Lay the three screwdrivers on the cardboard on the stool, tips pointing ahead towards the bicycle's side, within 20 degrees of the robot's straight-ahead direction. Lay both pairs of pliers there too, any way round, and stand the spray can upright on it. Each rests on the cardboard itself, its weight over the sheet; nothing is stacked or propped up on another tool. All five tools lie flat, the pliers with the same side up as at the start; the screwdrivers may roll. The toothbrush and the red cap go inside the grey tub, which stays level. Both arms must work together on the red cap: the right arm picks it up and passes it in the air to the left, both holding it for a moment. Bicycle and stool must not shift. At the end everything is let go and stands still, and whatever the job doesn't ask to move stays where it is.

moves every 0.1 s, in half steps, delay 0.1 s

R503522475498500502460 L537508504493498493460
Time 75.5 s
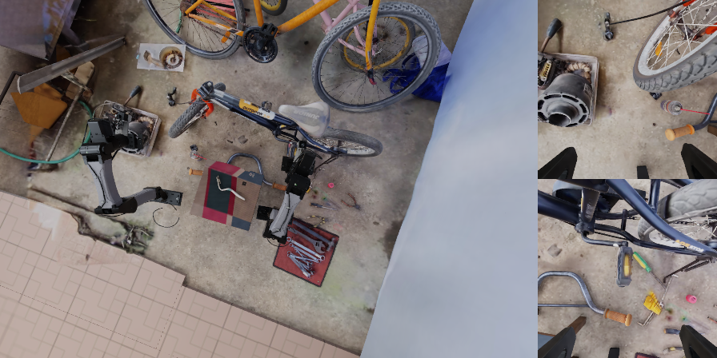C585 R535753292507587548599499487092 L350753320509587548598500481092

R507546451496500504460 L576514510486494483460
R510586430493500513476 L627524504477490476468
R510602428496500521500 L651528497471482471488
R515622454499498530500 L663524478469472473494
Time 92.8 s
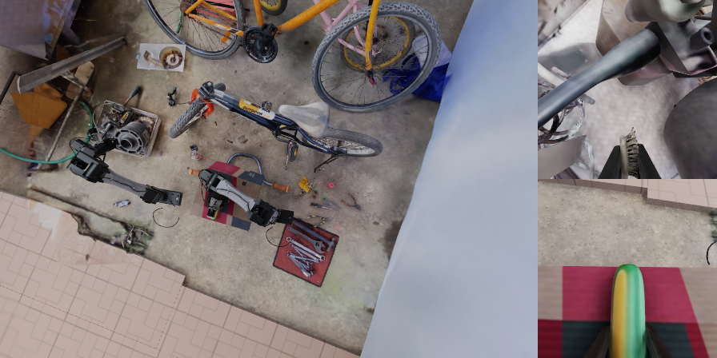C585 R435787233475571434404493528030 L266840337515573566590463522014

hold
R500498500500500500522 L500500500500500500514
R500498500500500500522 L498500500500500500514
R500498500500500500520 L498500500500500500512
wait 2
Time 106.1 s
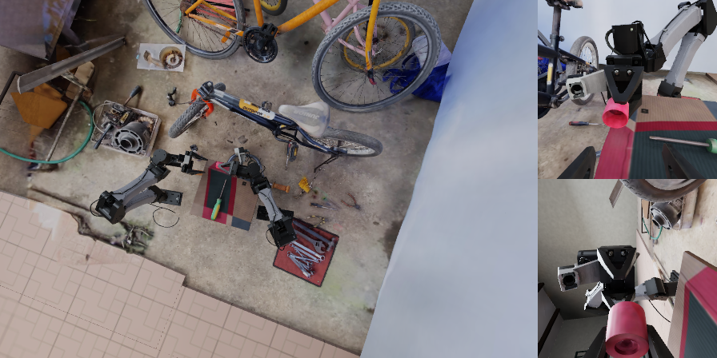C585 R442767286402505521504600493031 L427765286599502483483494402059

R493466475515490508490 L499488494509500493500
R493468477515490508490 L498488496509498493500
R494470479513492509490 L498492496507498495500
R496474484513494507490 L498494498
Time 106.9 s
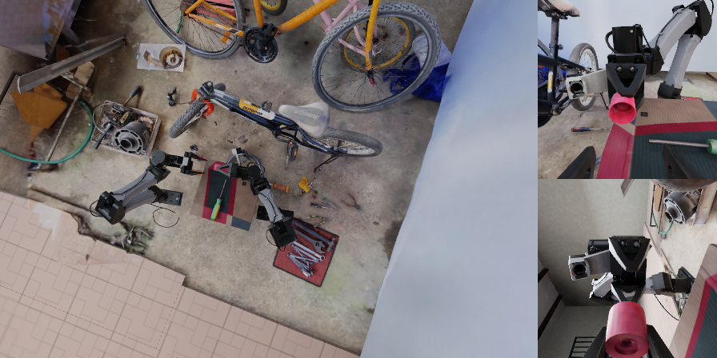C585 R441762283401499516499600500031 L426763285598499482482499402059

hold
R500504502
hold
hold
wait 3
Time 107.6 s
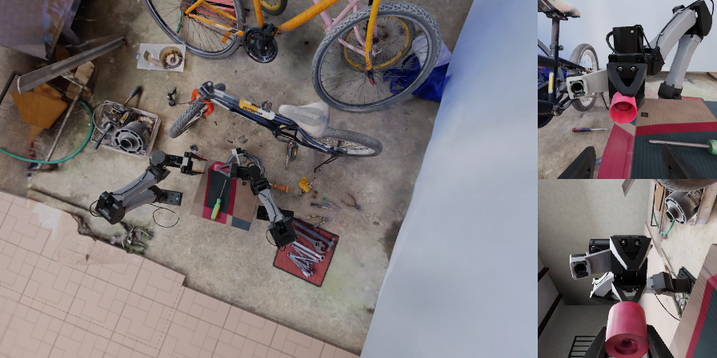C585 R441762283401499516499600500031 L427763285598499483483499402059

hold
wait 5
L522496500
L544492499
L563490501
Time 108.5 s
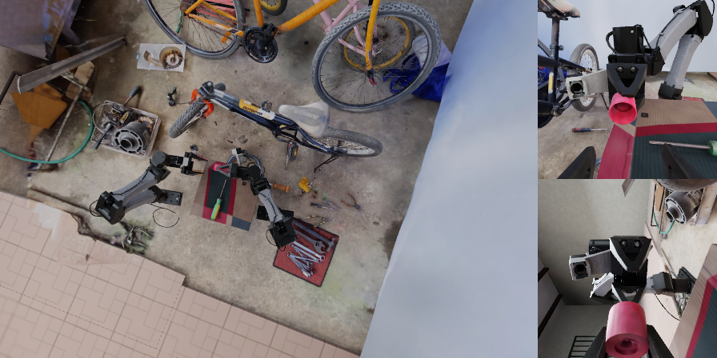C585 R441762283401499516499600500031 L429763283598500481481498402059

L570486510
L560488511
L548488511502494498500
L534486512504494496500
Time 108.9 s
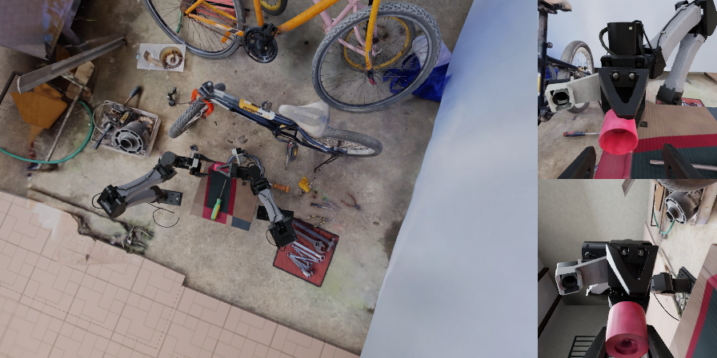C585 R441762283401499516499600500031 L438764282598501481481496402059

L525484511504496496500
L517484512506496495500
L511482511506498495500
L509484509506498495500
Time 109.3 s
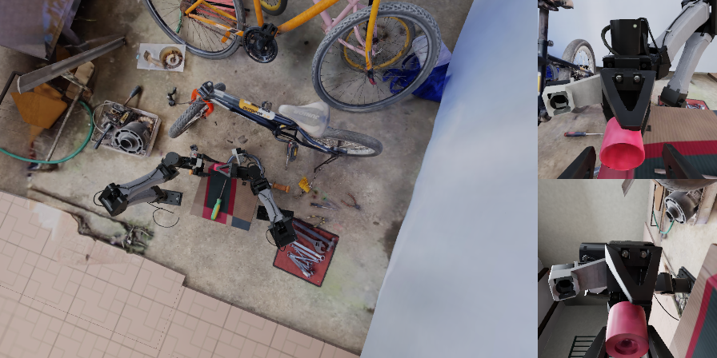C585 R441763283401499516499600500031 L441764283598502482482496402059

L509486507504500496500
L507486507
L507486505
L507486505
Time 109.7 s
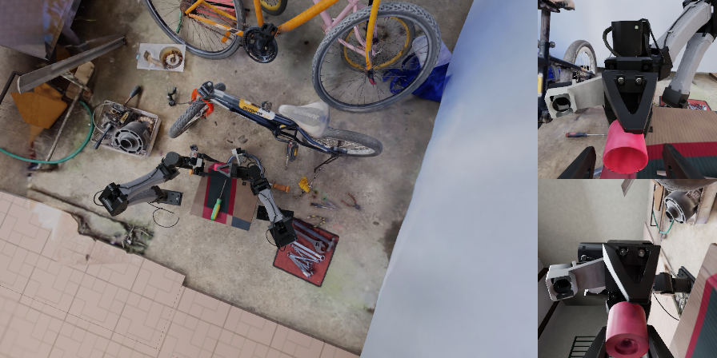C585 R441763283401499516499600500031 L441763284598501483483497402059

L502490504
L502494502
hold
hold
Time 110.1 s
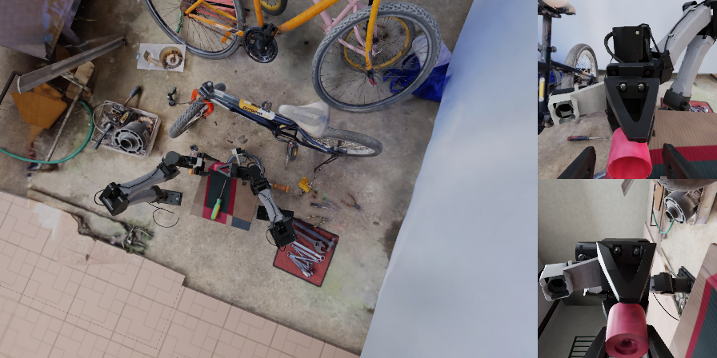C585 R441763283401499516499600500031 L442762284598500483483498402059

L500500500500500500460
L500500500500500500460
L500502498500500500460
L500502500500500500468
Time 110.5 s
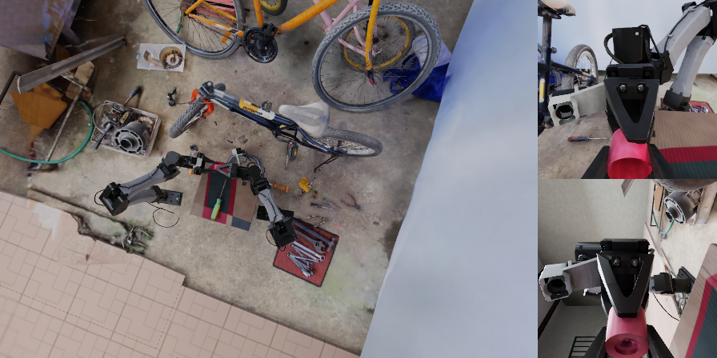C585 R441763283401499516499600500031 L442762284598500482482499402033

L500502500500500500468
L500502500500500500468
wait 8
R500500500500500500520
R500500500500500500520
R500500500500500500518
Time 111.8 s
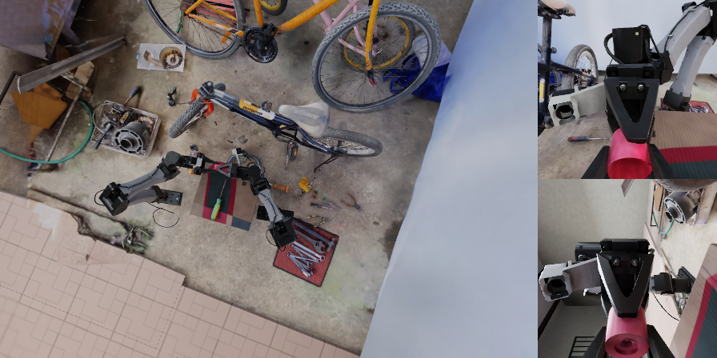C585 R441763283401499516499600500049 L442762284598500482482499402032

hold
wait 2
R516500498 L465504508496498502490
R532500494 L431506516494498505490
R559494491498504498500 L412520538482492520490
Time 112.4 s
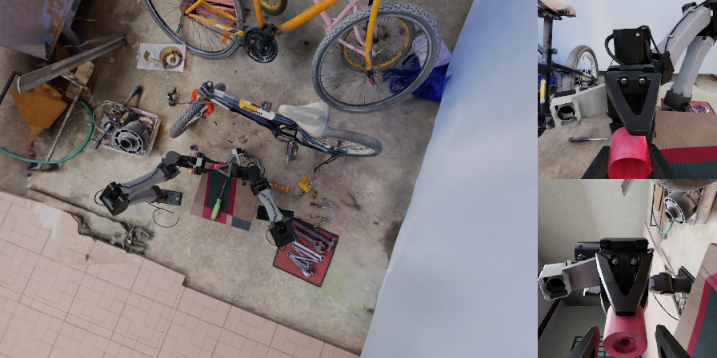C585 R442764283401500516500600499050 L439761286599499485485500401032

R581482491498508496500 L411534546468490534490
R584472493499518488500 L417550546453486544490
R574474496496524480500 L418554543445484549490
R573480504494534468500 L408550537443478549490
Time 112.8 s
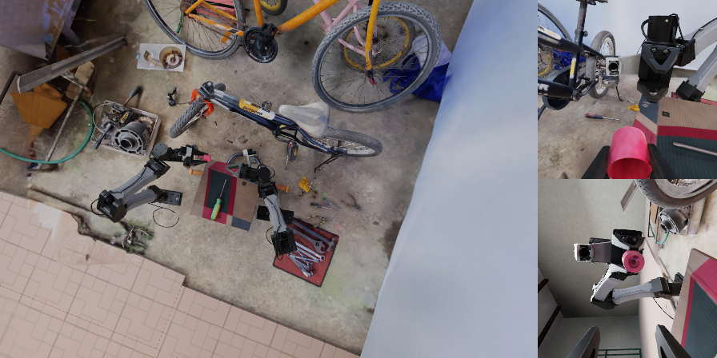C585 R455760283404504527503600497050 L426764298599512497499485401032

R580478517497542460500 L400548527441474547490
R597492523500548448500 L387552517439468549490
R609510522499552438500 L380554510439464551490
R620532515492550426500 L367556503442458559490
